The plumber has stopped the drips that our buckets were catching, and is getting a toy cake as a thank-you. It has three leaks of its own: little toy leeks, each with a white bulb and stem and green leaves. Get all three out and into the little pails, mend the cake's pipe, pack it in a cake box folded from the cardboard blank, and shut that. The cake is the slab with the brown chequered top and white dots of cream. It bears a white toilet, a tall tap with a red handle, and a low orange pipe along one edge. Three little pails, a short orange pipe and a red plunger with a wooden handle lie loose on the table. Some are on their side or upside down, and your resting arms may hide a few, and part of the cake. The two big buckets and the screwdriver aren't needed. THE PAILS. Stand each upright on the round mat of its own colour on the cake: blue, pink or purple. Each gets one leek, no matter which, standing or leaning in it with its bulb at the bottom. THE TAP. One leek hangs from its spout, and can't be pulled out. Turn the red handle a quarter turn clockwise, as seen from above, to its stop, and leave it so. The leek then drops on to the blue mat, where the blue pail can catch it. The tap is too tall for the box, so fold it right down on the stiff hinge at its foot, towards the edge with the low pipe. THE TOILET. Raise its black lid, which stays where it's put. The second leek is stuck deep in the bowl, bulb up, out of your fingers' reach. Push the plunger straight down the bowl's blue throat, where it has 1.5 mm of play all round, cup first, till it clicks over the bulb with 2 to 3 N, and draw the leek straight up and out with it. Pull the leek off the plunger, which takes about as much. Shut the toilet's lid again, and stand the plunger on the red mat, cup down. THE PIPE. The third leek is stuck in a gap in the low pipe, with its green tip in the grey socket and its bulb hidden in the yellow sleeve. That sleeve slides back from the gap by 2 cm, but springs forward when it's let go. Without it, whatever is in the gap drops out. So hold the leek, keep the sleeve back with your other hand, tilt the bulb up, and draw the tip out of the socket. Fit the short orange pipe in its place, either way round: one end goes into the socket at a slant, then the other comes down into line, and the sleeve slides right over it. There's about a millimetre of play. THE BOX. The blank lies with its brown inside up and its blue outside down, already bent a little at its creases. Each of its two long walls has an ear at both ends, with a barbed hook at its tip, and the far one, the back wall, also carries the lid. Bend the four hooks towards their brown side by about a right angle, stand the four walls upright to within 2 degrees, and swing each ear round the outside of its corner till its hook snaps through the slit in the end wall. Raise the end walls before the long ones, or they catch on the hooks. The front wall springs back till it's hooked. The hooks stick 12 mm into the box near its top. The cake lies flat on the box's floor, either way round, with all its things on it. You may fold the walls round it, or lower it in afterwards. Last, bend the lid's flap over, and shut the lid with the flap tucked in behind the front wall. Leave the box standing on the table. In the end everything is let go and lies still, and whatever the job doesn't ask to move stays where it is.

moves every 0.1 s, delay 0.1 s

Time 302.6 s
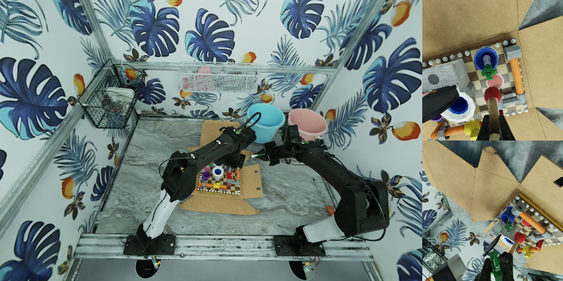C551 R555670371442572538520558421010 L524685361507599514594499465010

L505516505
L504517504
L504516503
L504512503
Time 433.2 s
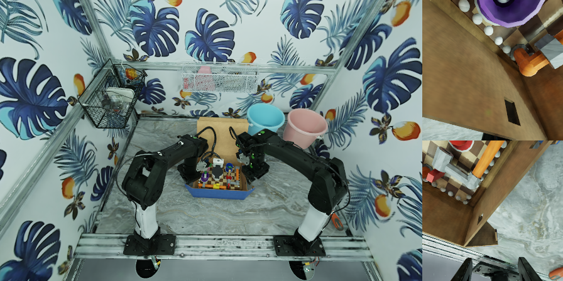C551 R548678343507599488588499547049 L472695345489598482564493424003

R496494489506529501500 L499504501
R495495491508529502500 L499504501
R494495492509529502500 L499504501
R493497493509529502500 L499504501
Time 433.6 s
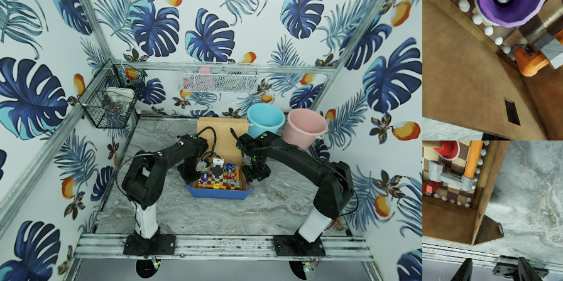C551 R548678340505600492597497523049 L472695345489598482564493424003

R493499494509529502500 L499504501
R494504495509528502500 L500504501
R496505497509527502500 L500504501
R497504499509522502500 L499504501
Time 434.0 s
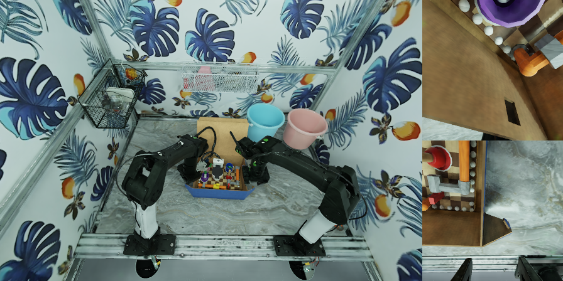C551 R546679338503600496600497501049 L472695345489598482564493424003

R497504500509519501500 L499504501
R497504500508517501500 L499504501
R497505500508517501500 L500504501
R498505500508516501500 L500504501
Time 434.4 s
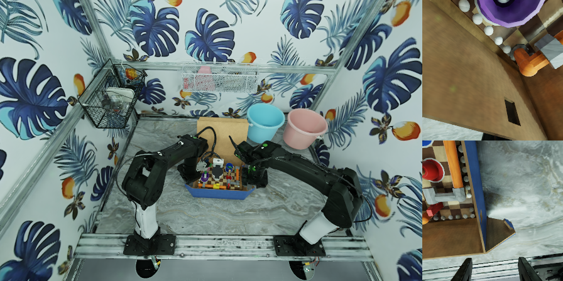C551 R545682337503600501598497482049 L472695345489598482564493424003

R499502500507512501500 L499504501
R499499501506508502500 L499504501
R500497502505505502500 L500504501
R501496501504503501500 L500504501
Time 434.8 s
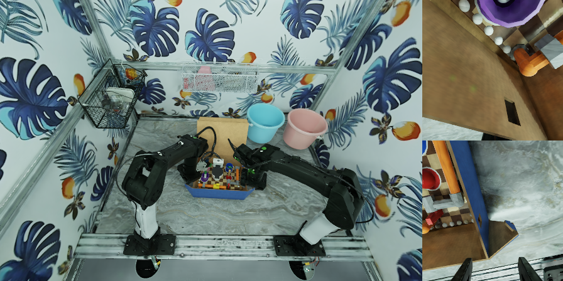C551 R545683337503600503597498474049 L472695345489598482564493424003

R502497500503503501500 L499504501
R502497500503502500500 L499504501
R502497500503502500500 L499504501
R502497500503502501500 L500504501
R502497500503502501500 L500504501
R502497500503502501500 L499504501
R502497499503502501500 L500504501
R502497499503502500500 L500504501
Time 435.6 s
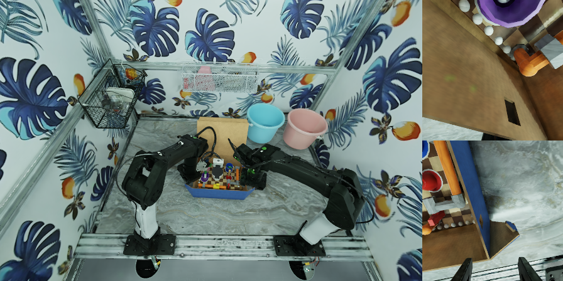C551 R544683337503600504596498473049 L472695345489598482564493424003

R502497500503502500500 L499504501
R501498500 L499504501
L500504501
L500504501
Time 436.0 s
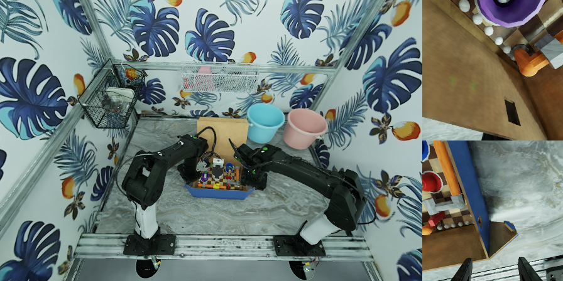C551 R545683337503600505596499472049 L472695345489598482564493424003

L499504501
L500504501
L500504501
L500504501
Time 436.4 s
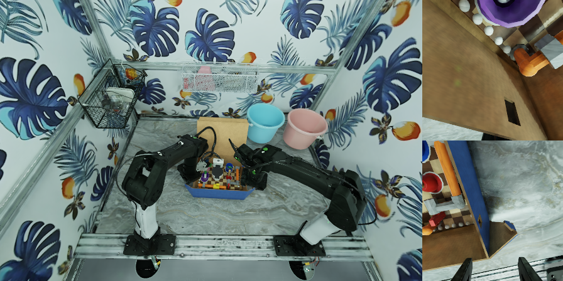C551 R545682337503600506596499472049 L472695345489598482564493424003

L500504501
L500504501
L500504501
R499506499500502500496 L500504501
R499511498499504500500 L500504501
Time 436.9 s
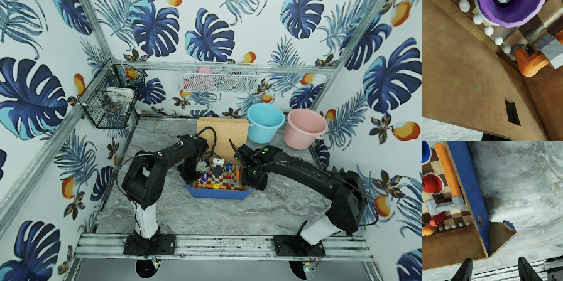C551 R545682337503600507596499471048 L472695345489598482564493424003

R499514498499505500500 L500504501
R498512499500505501500 L500504501
R497511501500504501500 L500504501
R497511501 L500504501
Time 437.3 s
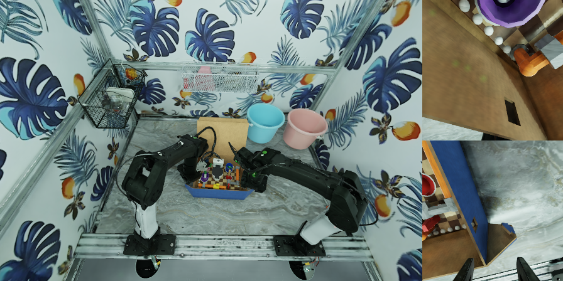C551 R545686336503600506594499467046 L472695345489598482564493424003

R497510502 L499504501
R498511501 L500504501
R498510501 L500504501
R498508500 L500504501
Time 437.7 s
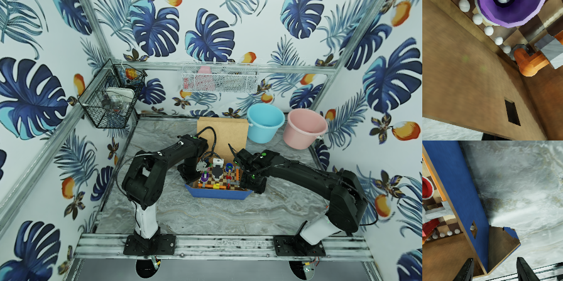C551 R545688336503600507594500466046 L472695345489598482564493424003

R498506501 L499504501
R499505500 L500504501
R500505500 L500504501
R500505499 L500504501
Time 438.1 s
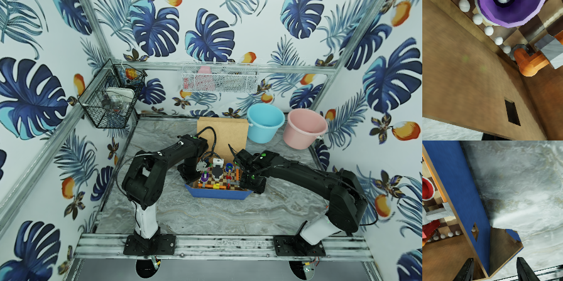C551 R545689336502600508594501465046 L472695345489598482564493424003

R500505499 L499504501
R500505499 L500504501
R500505499 L500504501
R500505499 L500504501
R500505499 L500504501
R500504499 L500504501
R500503499 L500504501
L500504501
L500504501
